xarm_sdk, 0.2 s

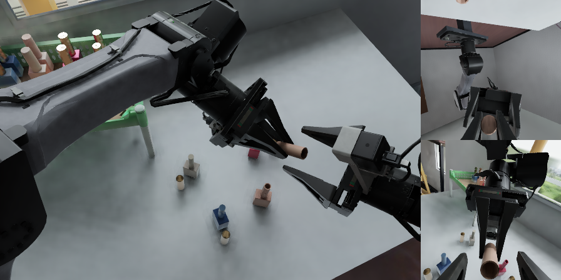R 230 -138 225, 57 80 -15, 81 -52 28, 59. L 247 -116 208, -52 -77 -37, 78 -60 15, 17. Camera 24 13 627, 49 -5 -87, -6 -100 3
right.set_servo_cartesian([230.4, -137.6, 224.9, 118.9, -71.4, 116.8])
right.set_gripper_position(543)
left.set_servo_cartesian([247.5, -115.5, 208.4, 157.8, 66.6, 31.8])
left.set_gripper_position(156)

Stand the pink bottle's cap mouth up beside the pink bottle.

right.set_servo_cartesian([230.4, -137.4, 224.1, 120.2, -71.6, 116.1])
right.set_gripper_position(151)
left.set_servo_cartesian([247.6, -116.2, 208.4, 157.0, 66.4, 31.0])
left.set_gripper_position(0)
